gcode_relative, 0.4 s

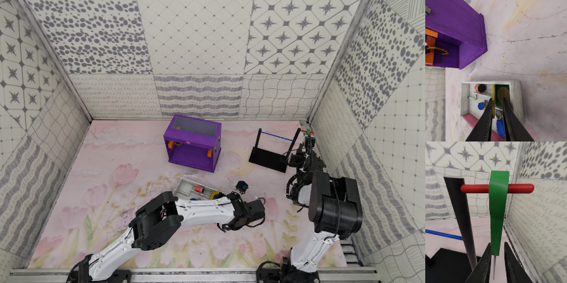R 443 -428 157, 96 -24 -10, -23 -97 11, 21. L 277 -83 43, 72 28 -64, -33 -67 -67, 16. Camera -117 -56 884, 63 -1 -78, -1 -100 1

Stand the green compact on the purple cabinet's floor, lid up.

T1 G91 G1 X-21.2 Y5.0 Z1.2 A0.0 B0.0 C0.0 S21.8
T2 G91 G1 X5.4 Y3.1 Z-4.1 A0.5 B0.0 C-0.3 S16.1
